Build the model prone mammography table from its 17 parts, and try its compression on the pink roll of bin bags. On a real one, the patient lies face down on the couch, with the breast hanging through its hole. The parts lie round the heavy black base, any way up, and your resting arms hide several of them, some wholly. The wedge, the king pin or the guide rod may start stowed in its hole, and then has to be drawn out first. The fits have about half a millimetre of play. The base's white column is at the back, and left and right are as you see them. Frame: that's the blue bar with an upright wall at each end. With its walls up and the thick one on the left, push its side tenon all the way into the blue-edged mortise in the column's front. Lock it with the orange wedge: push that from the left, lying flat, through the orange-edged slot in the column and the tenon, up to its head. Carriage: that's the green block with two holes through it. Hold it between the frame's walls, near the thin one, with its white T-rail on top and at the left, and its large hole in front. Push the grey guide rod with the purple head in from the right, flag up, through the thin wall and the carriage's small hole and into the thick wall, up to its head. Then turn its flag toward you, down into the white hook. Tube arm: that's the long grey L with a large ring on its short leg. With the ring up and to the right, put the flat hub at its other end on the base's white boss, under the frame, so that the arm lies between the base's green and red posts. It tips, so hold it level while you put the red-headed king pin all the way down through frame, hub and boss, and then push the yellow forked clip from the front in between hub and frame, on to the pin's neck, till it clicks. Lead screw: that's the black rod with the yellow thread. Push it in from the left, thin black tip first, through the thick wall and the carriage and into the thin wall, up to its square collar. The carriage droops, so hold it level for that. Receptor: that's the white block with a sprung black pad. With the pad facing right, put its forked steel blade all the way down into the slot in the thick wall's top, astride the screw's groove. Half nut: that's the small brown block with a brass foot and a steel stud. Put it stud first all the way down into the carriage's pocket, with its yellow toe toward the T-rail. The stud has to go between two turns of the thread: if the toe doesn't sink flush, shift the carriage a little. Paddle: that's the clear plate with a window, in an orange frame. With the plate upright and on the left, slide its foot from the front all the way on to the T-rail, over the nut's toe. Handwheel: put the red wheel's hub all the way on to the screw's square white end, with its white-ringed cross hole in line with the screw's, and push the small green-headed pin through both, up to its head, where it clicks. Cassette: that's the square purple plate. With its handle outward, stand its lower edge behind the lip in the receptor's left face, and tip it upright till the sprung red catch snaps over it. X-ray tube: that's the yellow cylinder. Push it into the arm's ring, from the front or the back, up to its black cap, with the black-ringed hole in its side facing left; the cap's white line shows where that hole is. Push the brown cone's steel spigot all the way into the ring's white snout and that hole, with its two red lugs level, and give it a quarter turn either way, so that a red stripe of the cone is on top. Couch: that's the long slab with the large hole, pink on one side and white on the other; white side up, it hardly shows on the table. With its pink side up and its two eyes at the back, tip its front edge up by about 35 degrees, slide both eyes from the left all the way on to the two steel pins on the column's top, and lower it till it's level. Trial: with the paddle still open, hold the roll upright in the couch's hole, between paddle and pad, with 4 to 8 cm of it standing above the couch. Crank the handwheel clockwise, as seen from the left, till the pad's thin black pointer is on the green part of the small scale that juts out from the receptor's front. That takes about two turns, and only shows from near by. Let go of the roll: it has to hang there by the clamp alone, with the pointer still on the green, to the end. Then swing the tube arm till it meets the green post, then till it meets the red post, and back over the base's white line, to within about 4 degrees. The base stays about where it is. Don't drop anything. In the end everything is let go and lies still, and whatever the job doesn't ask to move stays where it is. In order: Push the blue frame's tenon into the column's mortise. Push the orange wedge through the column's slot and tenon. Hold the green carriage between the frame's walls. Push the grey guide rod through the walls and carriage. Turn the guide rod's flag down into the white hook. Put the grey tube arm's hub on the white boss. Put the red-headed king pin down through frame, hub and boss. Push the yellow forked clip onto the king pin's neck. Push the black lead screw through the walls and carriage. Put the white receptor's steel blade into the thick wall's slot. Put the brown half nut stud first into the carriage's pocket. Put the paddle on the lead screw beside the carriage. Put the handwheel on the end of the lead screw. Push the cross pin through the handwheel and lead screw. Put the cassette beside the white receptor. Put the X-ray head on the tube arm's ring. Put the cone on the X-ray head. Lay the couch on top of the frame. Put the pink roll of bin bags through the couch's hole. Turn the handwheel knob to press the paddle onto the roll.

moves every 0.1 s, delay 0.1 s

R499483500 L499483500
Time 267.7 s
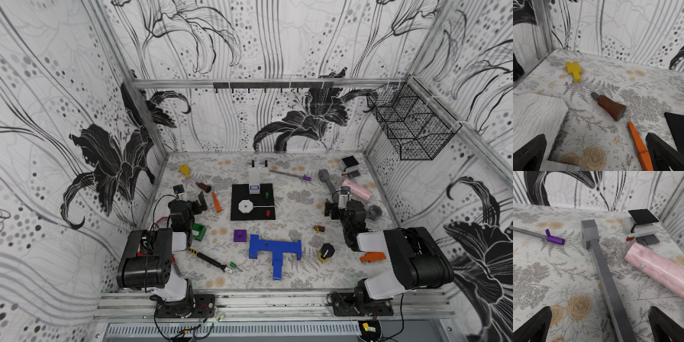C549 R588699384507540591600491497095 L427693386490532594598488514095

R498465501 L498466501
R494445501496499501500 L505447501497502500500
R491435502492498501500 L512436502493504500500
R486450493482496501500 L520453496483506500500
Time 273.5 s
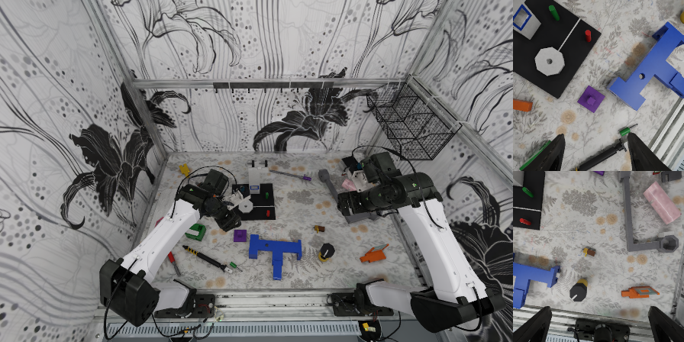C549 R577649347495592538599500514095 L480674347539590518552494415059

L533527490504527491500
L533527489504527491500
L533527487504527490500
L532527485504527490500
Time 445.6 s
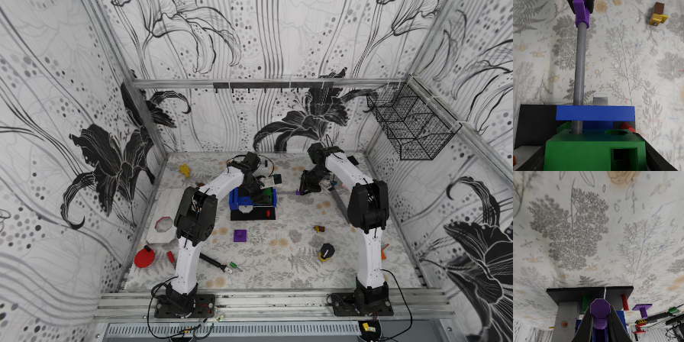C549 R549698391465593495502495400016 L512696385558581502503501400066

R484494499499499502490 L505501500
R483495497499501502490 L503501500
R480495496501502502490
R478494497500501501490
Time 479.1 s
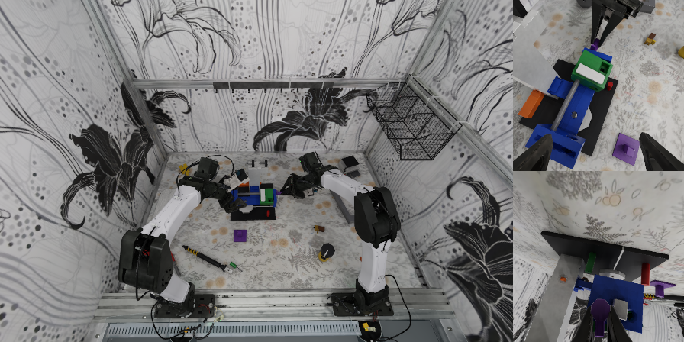C549 R527696391436575517501523403015 L484674371565571527538500408082

R499500501520501500490
R499500501520501500490
R499500501520500500490
R499499501520500500490
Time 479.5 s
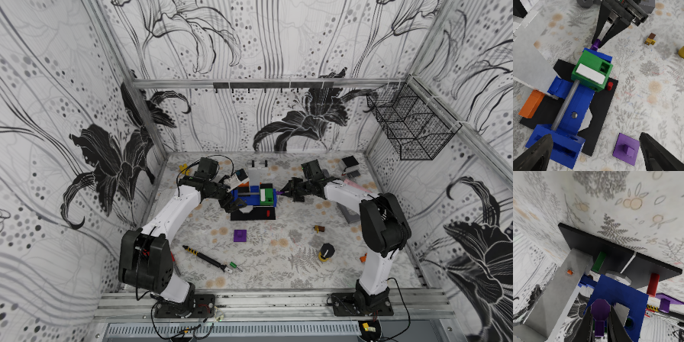C549 R527696391435570531500541409015 L484674371565571527538500408082

R499499501520500500490
R499499501520501500490
R499499501520501500490
R499499501520501500490
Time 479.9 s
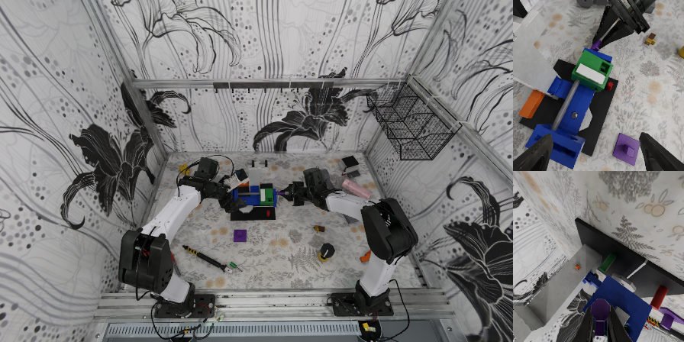C549 R527696391435560546500561421015 L484674371565571527538500408082

R499499501514501499490
R499499501508500499490
R499499501503500499490
hold
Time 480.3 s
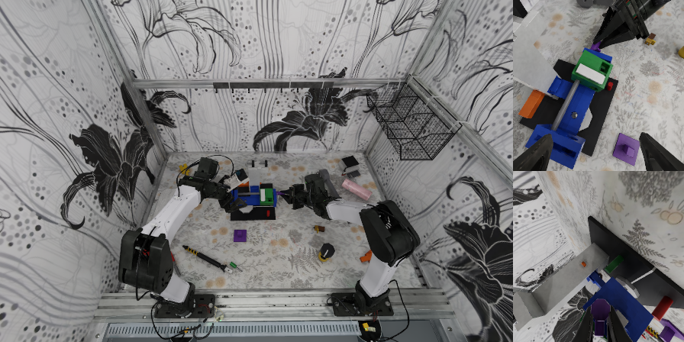C549 R527696391435553554499571430015 L484674371565571527538500408082

hold
R499499501501500499518
R499499501501500499518
R499499501501500499515
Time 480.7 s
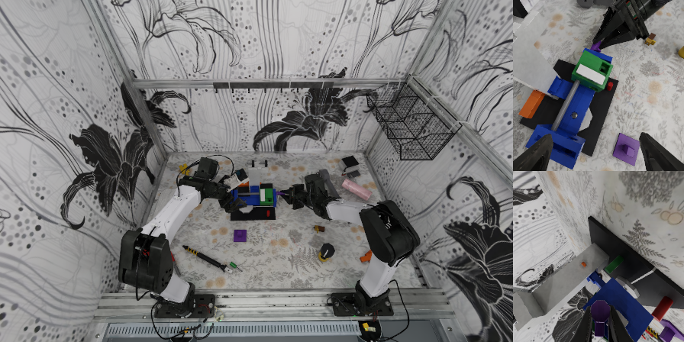C549 R526697391435553554500571430024 L484674371565571527538500408082

R501497502
R501495502
R501495502
R501495502
R501495502
R500495502
R500495502
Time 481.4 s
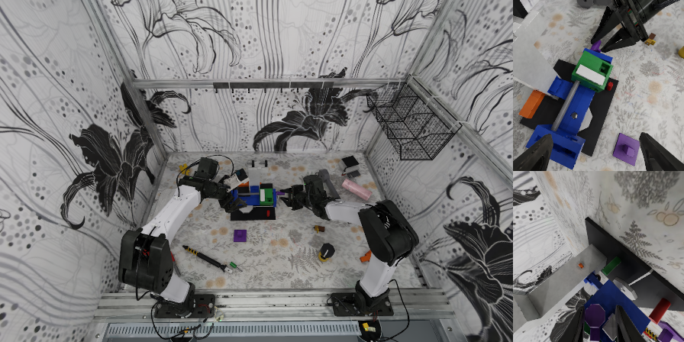C549 R526697390436554554500571429032 L484674371565571527538500408082

R500495501
R499495501
R499495501
R499495501
R500495501
R499495501
R499495501
R499496501
R499497501
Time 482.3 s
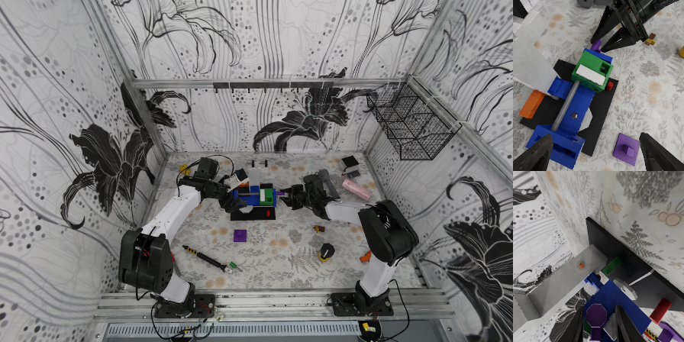C549 R526697391436554554501571430032 L484673371565571527538500408082

R500498500
R500498500
hold
hold
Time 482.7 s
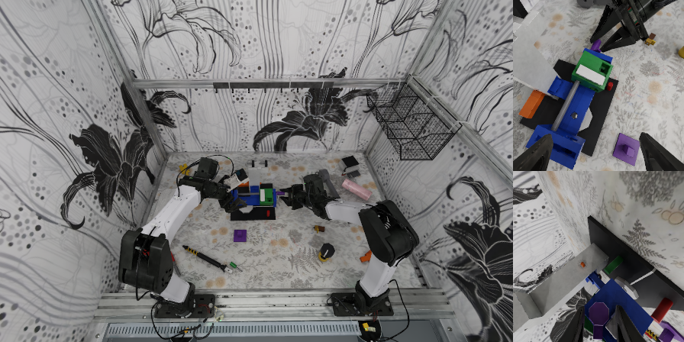C549 R526697391435554554501572430032 L484673371565571527538500408082

hold
hold
R510494494
R519488489
R527490486498495503500
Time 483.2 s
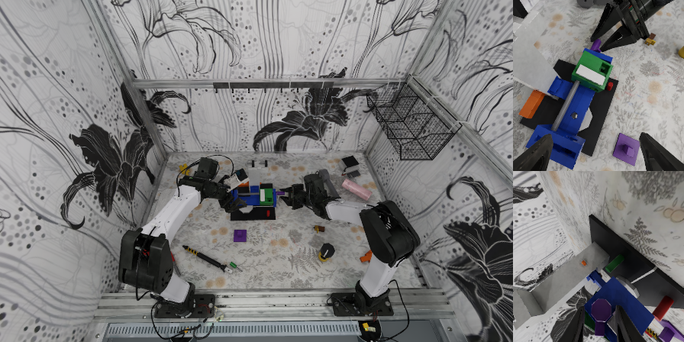C549 R526696390435553554500572430032 L484673371565571527538500408082

R528499485495489506500
R523513487492484509500
R517519485491480511500
R511519485493478513500
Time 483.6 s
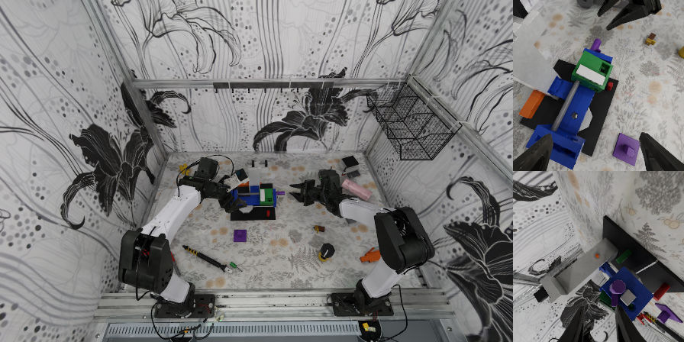C549 R537688390428547551499573432032 L484673371565571527538500408082

R510518487493478515500
R507511491496479517500
R506505493498479519500
R495506494499484515500
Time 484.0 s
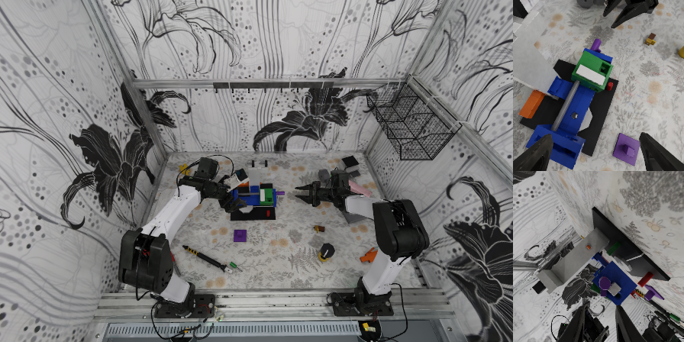C549 R542692389415538536501570428032 L484673371565571527538500408082

R488506494500488510500
R484506496500493506500
R484506497499495504500
R484509499498496503500
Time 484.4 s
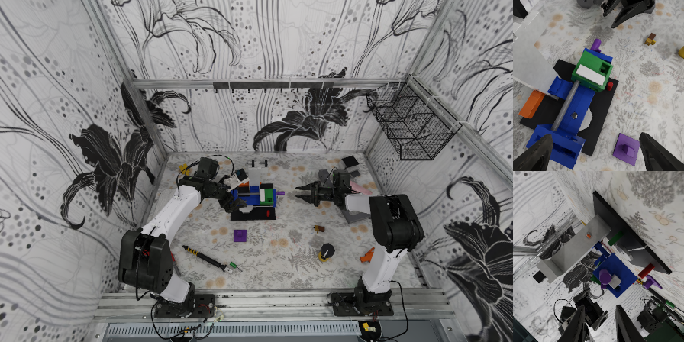C549 R541691389409529528501572430032 L484673371565571527538500408082

R486512499497497503500
R487513500496498502500
R488512500496498502500
R491511499496499502500
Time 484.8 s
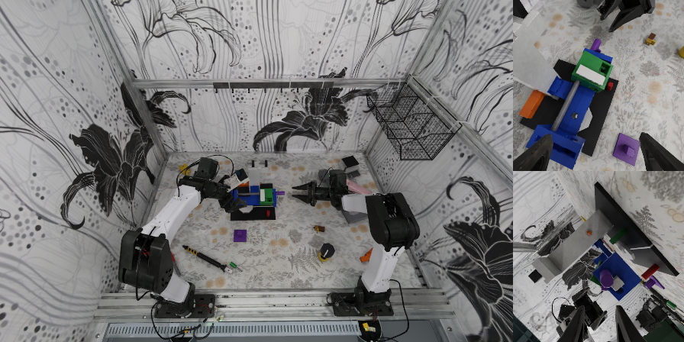C549 R538692389408527527501572431032 L484673371565571527538500408082

R493511500496499501500
R495512499496499501500
R496513498495499500500
R496513498495499500500
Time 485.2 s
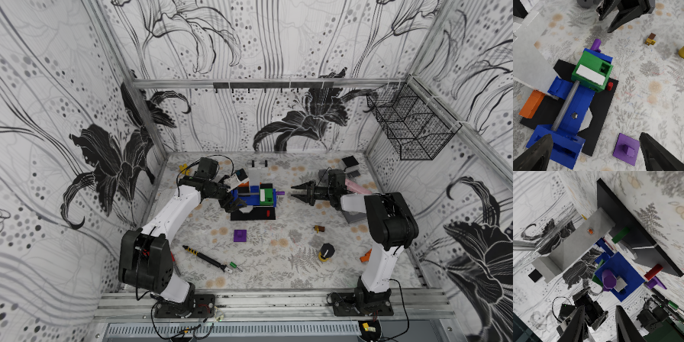C549 R537691390407526527501573431032 L484673371565571527538500408082

R496513498495499500500
R496512497496499500500
R497508498
R499503499
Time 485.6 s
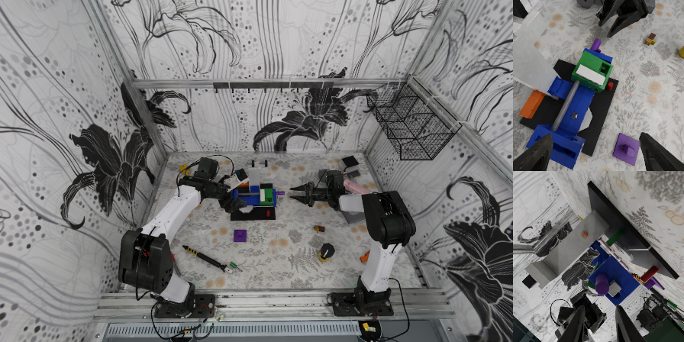C549 R536694389407527525502571429032 L484673371565571527538500408082

hold
hold
hold
R492503501
R485505502
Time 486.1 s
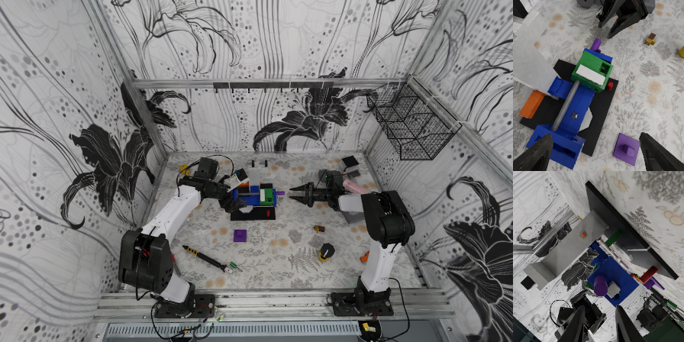C549 R535694389407527525502570429032 L484673371565571527538500408082

R482506503
R484504506
R488501509502503500500
R491499510502503500500
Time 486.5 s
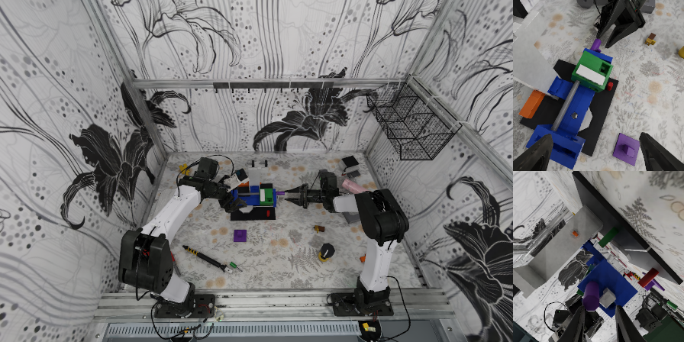C549 R530697388406527522503569428032 L484673371565571527538500408082

R492500509502503500500
R493500509501503499500
R493501508501503499500
R492501508
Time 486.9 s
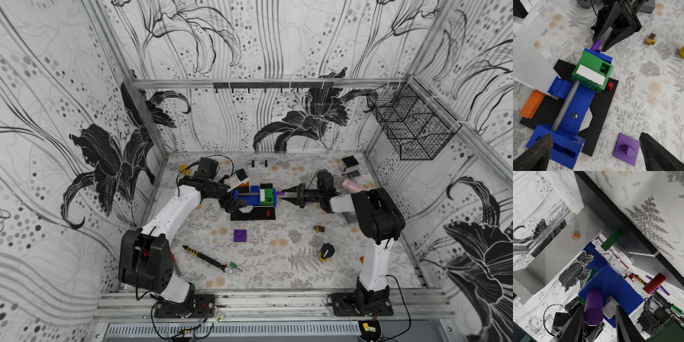C549 R527697389406527523502569428032 L484673371565571527538500408082

R493501507
R496501507
R499499506
R501499506502502499468
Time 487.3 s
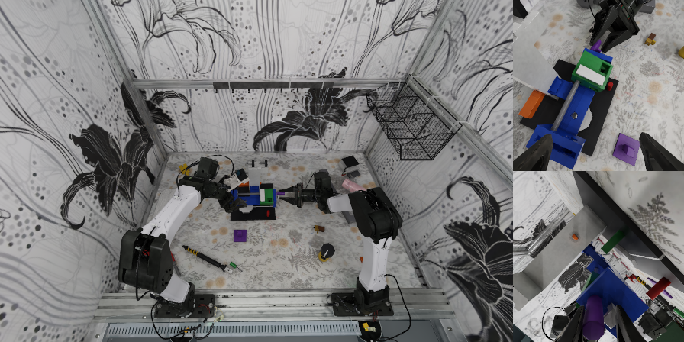C549 R525698390406527523502569428032 L484673371565571527538500408082

R501499506502502499468
R501503503500501499485
R501502503500502499485
R501502502500502499485
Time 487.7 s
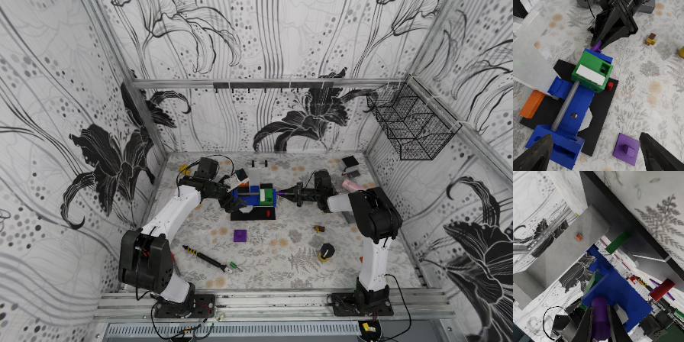C549 R524697391406526524502570429016 L484673371565571527538500408082

R501502502
R501502502
R501502502
R501502502
R501502502
R501502502
R501502502
R501502501
R501502501
R501502501
R501502501
R501502501
R501502501
R500501501507501500490
R499500500514500501490
R499500500519500501490
R500500500522500500490
R499499500523500500490
